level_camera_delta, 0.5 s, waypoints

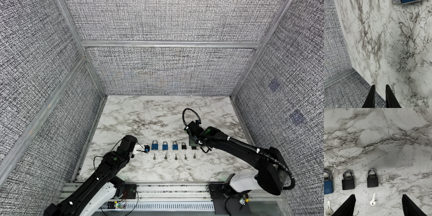R 226 773 378, 14 89 43, 99 -13 -6, 66. L -182 767 357, -3 69 72, -3 72 -69, 15. Camera 887, 0 77 64, 100 -1 0

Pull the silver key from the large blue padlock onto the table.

R564489492496495503501 L507488509505501496501
